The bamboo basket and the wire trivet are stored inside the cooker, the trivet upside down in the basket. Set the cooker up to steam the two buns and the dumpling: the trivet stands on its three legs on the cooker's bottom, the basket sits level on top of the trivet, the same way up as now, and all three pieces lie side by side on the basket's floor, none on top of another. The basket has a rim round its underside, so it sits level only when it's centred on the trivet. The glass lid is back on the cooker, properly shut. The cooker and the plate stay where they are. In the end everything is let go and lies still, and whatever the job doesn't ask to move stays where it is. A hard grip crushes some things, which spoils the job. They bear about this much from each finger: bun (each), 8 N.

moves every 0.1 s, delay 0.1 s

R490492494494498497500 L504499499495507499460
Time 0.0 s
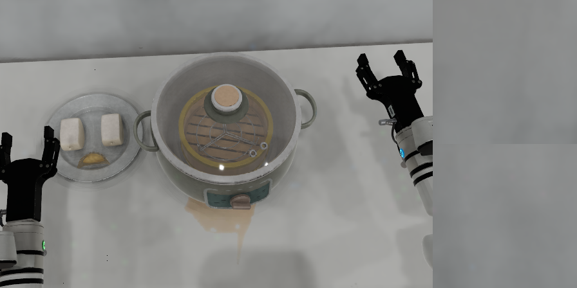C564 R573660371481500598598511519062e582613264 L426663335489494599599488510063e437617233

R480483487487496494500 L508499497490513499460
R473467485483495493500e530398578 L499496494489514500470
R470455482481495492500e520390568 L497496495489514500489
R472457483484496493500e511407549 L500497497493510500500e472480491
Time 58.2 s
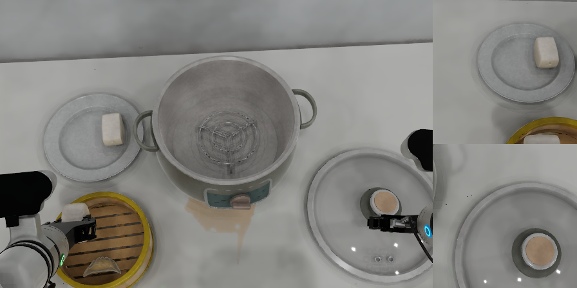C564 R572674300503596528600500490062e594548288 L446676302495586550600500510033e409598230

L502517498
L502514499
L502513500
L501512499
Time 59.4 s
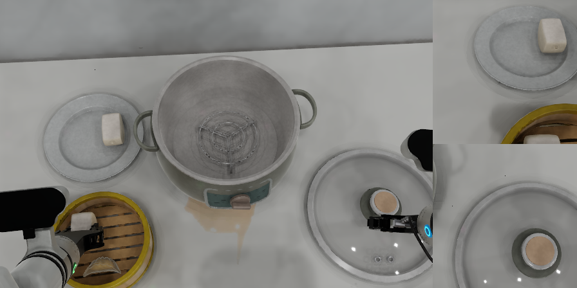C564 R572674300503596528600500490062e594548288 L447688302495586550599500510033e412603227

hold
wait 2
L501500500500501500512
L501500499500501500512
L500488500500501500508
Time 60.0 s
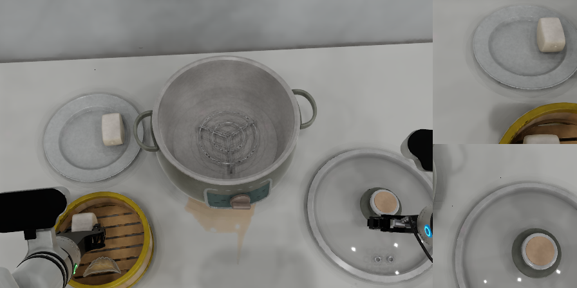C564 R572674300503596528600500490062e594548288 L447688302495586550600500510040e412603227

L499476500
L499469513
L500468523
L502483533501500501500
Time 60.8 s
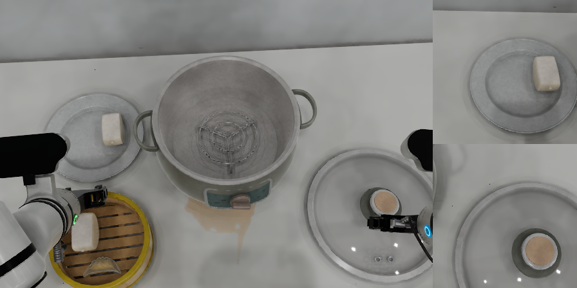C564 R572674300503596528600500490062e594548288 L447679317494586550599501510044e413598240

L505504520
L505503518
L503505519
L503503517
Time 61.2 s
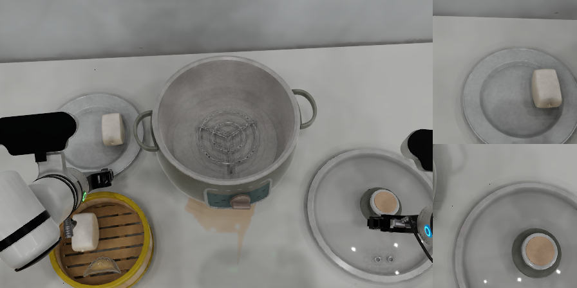C564 R572674300503596528600500490062e594549288 L448681325494586551599500511044e417599246

L504503513
L503503512
L502502512
L503501509
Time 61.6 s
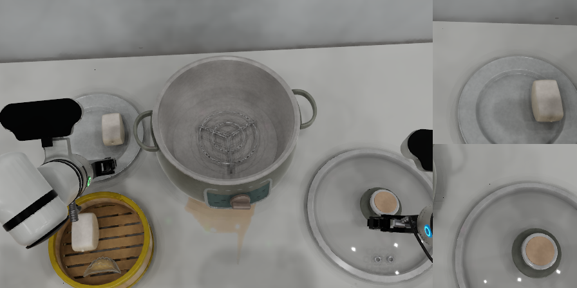C564 R572674300503596528600500490062e594549288 L449683330494586551599500511044e419599249

L502501508
L502501508
L502501508500499500500
L502501508
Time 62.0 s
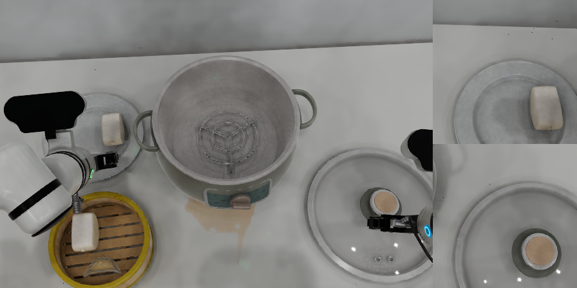C564 R572674300503596528600500490062e594549288 L449683333494586551599500511044e421599252

L502501506
L501500503
hold
hold
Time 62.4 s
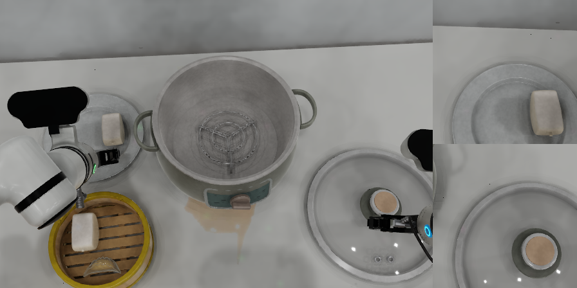C564 R572674300503596528600500490062e594549288 L449684335494586551599501512044e423599253

hold
L502502511500500498508
L504506522500500497509
L505507527501499496506
L507507527500500496500
L505504516
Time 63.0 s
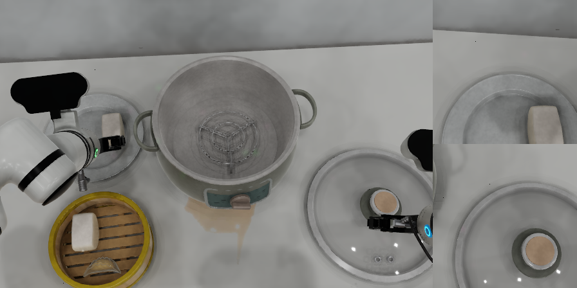C564 R572674300503596528600500490062e594549288 L450687343497586550599497512052e427598257

L505504514501500498500
L504508514500500498500
L502506511
L504505509
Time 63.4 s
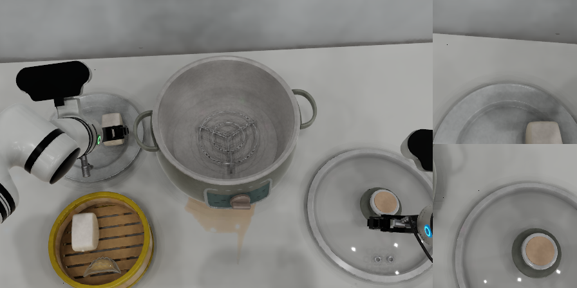C564 R572674300503596528600500490062e594549288 L451689348499586550599495512052e431597261

L503507507
L502508506
L503505505
L502505504
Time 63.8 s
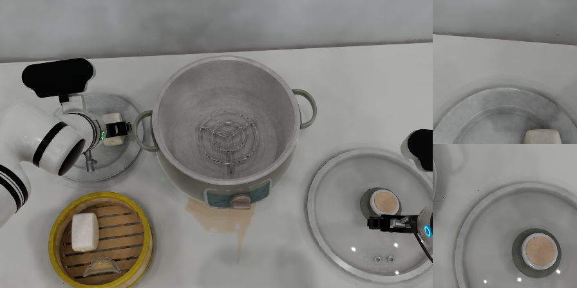C564 R572674300503596528600500490062e594549288 L451692351499586550599494512052e436597263

L501505504
L501506504
L502505504
L502503502
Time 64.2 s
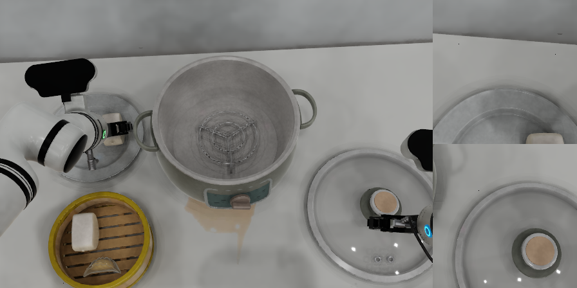C564 R572674300503596528600500490062e594549288 L451694353499586550599494512052e439597265

L502501501
hold
hold
hold
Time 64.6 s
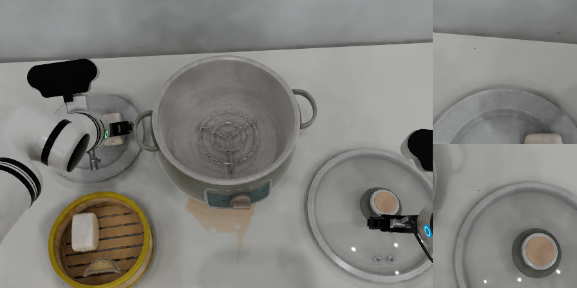C564 R572674300503596528600500490062e594549288 L452695353499586550599494512052e441597265

L500499500500500499480
L500499500500500499480
L499499500500499500487
hold
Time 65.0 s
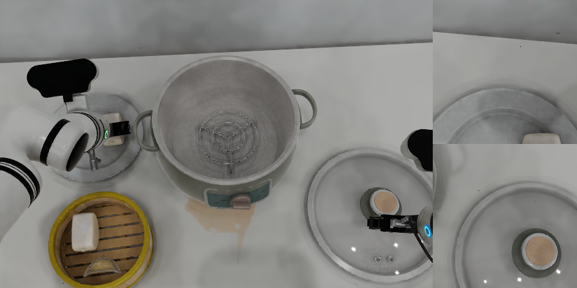C564 R572674300503596528600500490062e594549288 L452694353500586550599493512035e441597265

hold
hold
L497489500
L495477500
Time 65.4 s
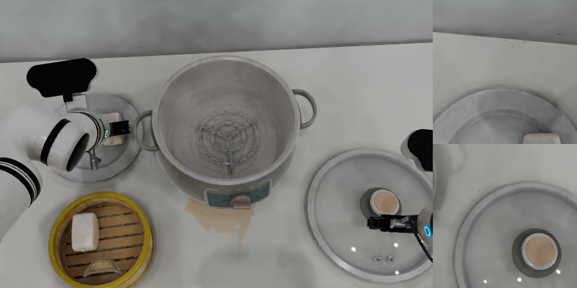C564 R572674300503596528600500490062e594549288 L452694353500587550599493512033e439597265

L490464497
L487458492
L488461487
L490467484
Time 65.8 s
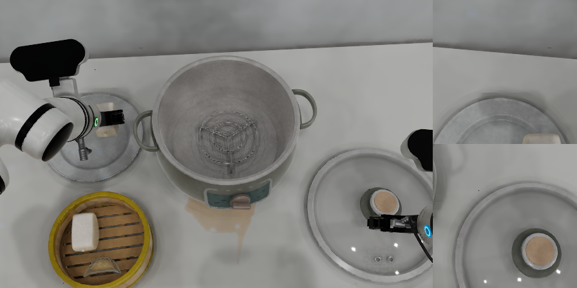C564 R572674300503596528600500490062e594549288 L452680350501587550599493512033e430593263

L493483490
L493495498
L497500500
hold
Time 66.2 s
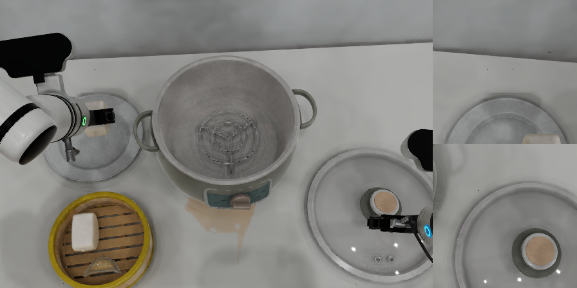C564 R572674300503596528600500490062e594549288 L450674347500587550599494512033e423591261

hold
L502499486
L506499472501501501500
L506502464
L505502463500500502500
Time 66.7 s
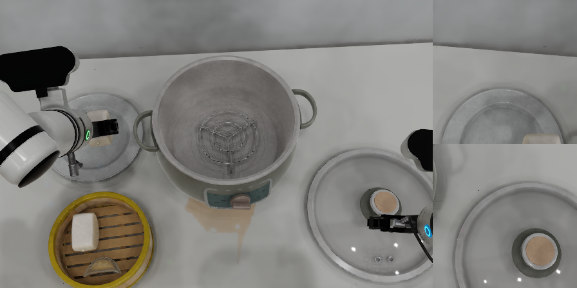C564 R572674300503596528600500490062e594549288 L452673342500586551599493511033e421592258

L506501464500500502500
L507500464500501502500
L506500464
L507501464500501502500
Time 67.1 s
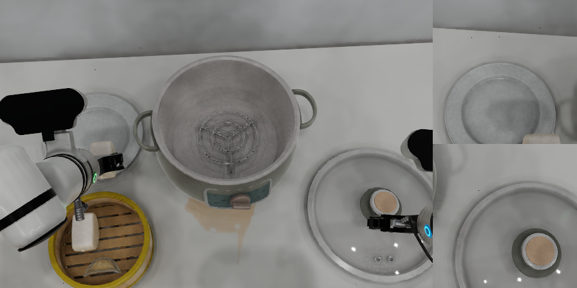C564 R572674300503596528600500490062e594549288 L456673326498586551599496510033e417596250

L507501464
L509500464500500502500
L507500471
L509506473500501501500
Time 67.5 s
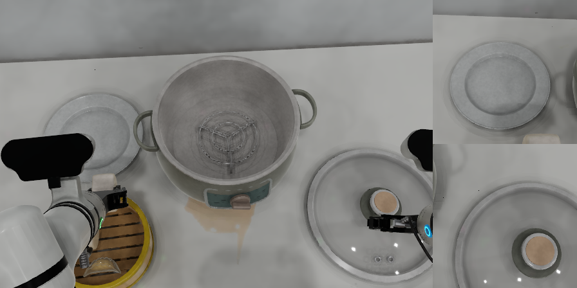C564 R572674300503596528600500490062e594549288 L458673312496586551600499510033e416599244

L507511473
L506509481
L502513494
L501518499
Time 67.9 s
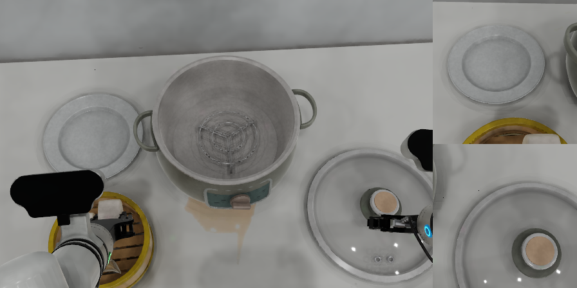C564 R572674300503596528600500490062e594549288 L460677304495586552600500509033e417603239

L501517497
L502513499
L501513501
L501513500
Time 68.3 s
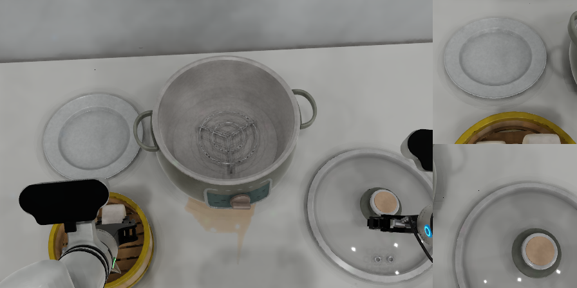C564 R572674300503596528600500490062e594549288 L460683303495585552600500509033e418605237

L501509499
L501507499
L500508500
L501508500
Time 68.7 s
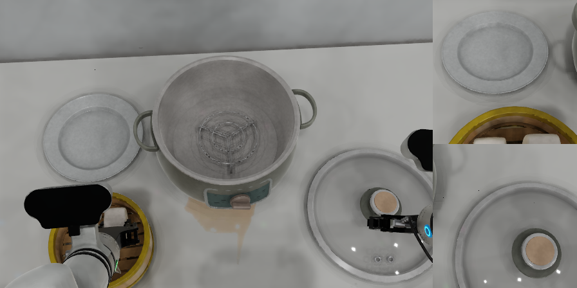C564 R572674300503596528600500490062e594549288 L460686303495585552600500509033e419606236

L501508499
L501506500
L500503500
hold
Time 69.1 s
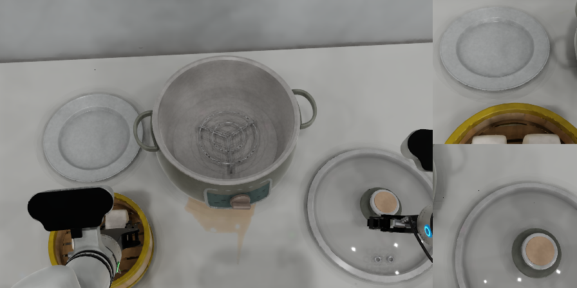C564 R572674300503596528600500490062e594549288 L460689303495586552600500509033e419607235

hold
hold
L501500499500500500511
L501500499500500500511
L500487499500500500508
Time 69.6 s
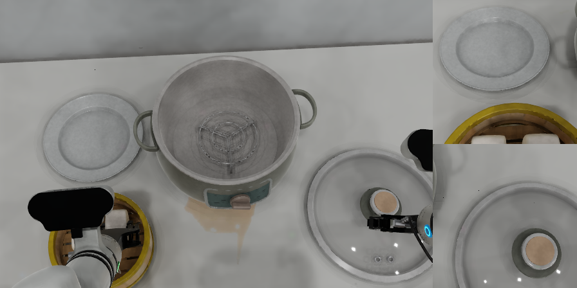C564 R572674300503596528600500490062e594549288 L460689303495585552600500509039e419607236

L500474500
L491465497499500500500
L482463492497500500500
L471478487496500501500
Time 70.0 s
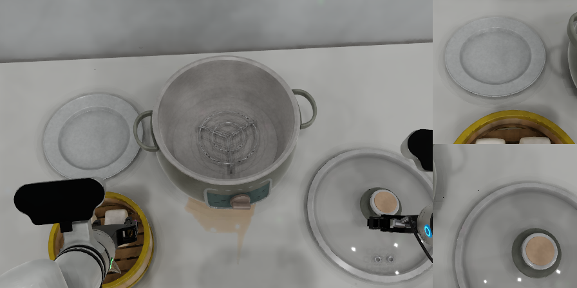C564 R572674300503596528600500490062e594549288 L460680302496586551600499509044e417604237

L468493485496501501500
L476501488497500501500
L480500491497500501500
L483500490497500500500
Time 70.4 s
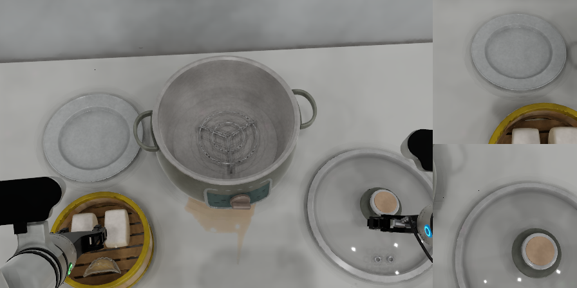C564 R572674300503596528600500490062e594549288 L450675297496589546600500509044e408596233

L483499492
L486500493498500500500
L489500494
L488500495498500500500
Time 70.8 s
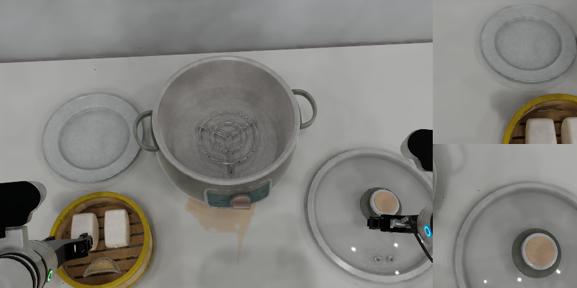C564 R572674300503596528600500490062e594549288 L444675294496590543600500509044e404592230

L491500495
L492499497
L492500496
L493500496499500500500
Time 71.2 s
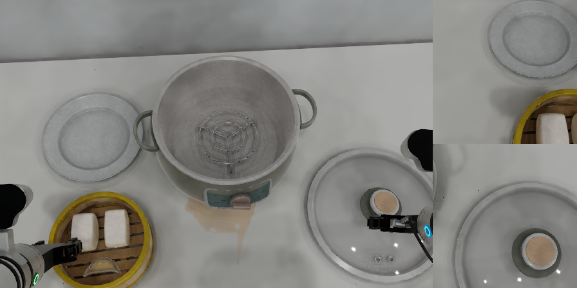C564 R572674300503596528600500490062e594549288 L441675292496591542600500509044e402590228

L493500496
L495499498499500500500
L496499499
hold
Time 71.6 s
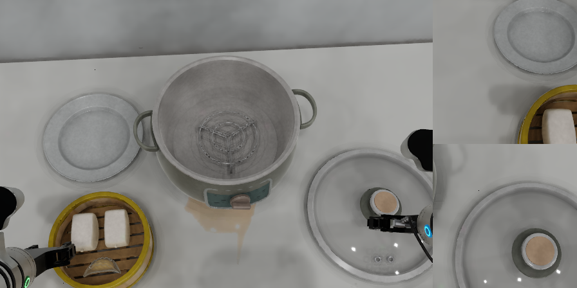C564 R572674300503596528600500490062e594549288 L439675291496591541600500510044e401588226

hold
hold
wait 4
L496507503500501500479
L493515506500501500479
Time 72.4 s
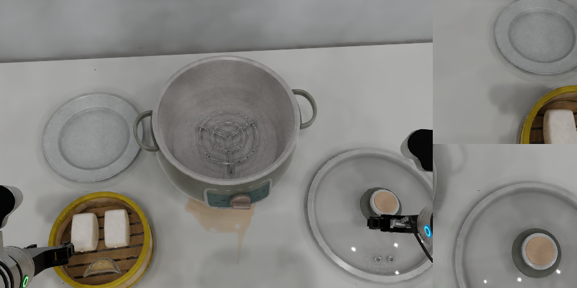C564 R572674300503596528600500490062e594549288 L438675291496591541600500510044e401587226

L492519505499499500486
L495517504
L499511503
L500509503
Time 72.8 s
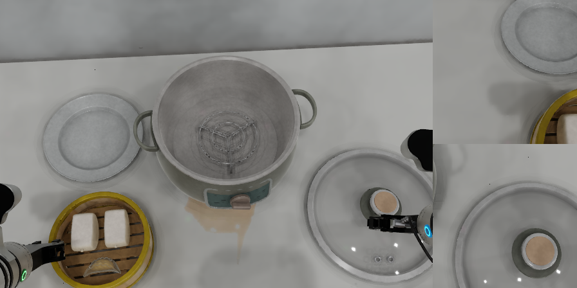C564 R572674300503596528600500490062e594549288 L435682294496591540600500510023e402589226

L501509503
L501508503
L502506502
L501506502
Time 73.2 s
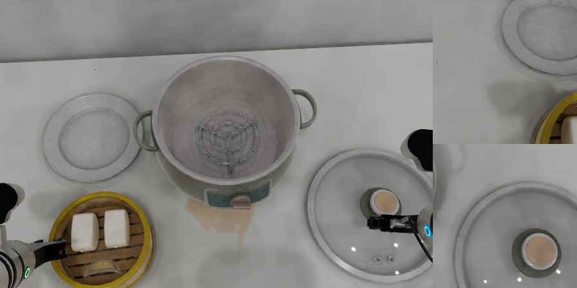C564 R572674300503596528600500490062e594549288 L435685295496592540600500510023e403590227

L501507502
L501507503
L502506502
L502503501
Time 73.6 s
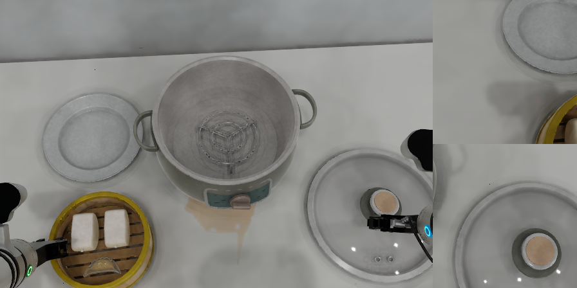C564 R572674300503596528600500490062e594549288 L434687296496592540600500510023e403591227

L502501500
hold
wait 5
L500500499500500500477
L500500499500500500477
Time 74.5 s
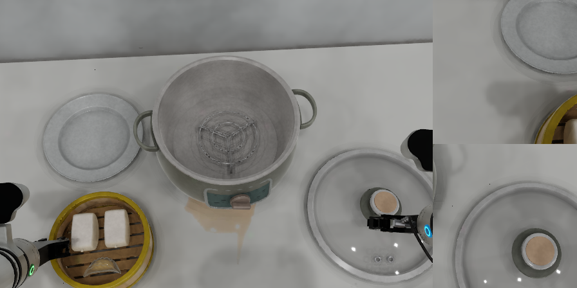C564 R572674300503596528600500490062e594549288 L435687296496592540600500509023e404592227

L500500499500500500488
L500500500500500500491
L500500500500500500491
L500500500500500500491
L501485500
L501470500
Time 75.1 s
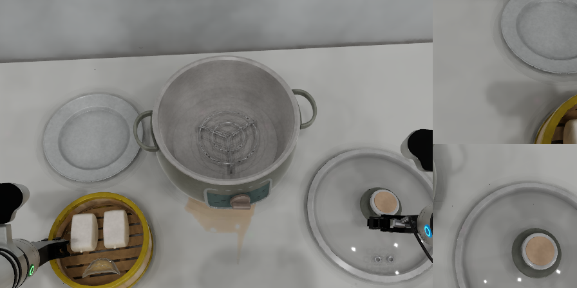C564 R572674300503596528600500490062e594549288 L435687296496592540600500509011e403591228

L500473504
L500474505
L503469506500501500491
L506461511
